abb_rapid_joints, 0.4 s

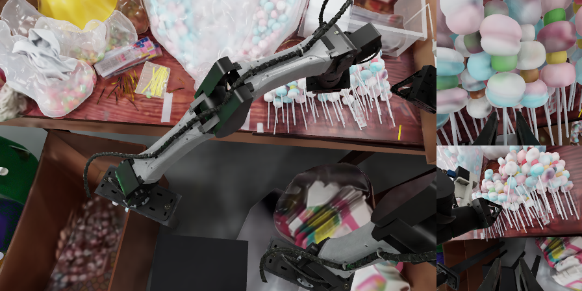R joints -15 104 105 -77 -32 -16, 391 -244 241, 34 46 -82, 16 -89 -43, 22. L joints -39 145 140 -66 -5 -61, 445 -114 85, 30 -13 -95, 34 -91 23, 21. Camera -65 -25 814, 32 14 -94, 40 -92 0
T_ROB_R: MoveAbsJ [-15.4,104.0,105.4,-77.3,-32.2,-15.6], vmax, fine, tool0;
T_ROB_R: g_MoveTo 21.7;
T_ROB_L: MoveAbsJ [-39.1,145.1,139.6,-66.0,-5.1,-60.7], vmax, fine, tool0;
T_ROB_L: g_MoveTo 21.5;

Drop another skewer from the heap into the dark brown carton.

T_ROB_R: g_MoveTo 21.8;
T_ROB_L: MoveAbsJ [-39.3,144.3,138.4,-65.2,-5.5,-60.8], vmax, fine, tool0;
T_ROB_L: g_MoveTo 1.8;
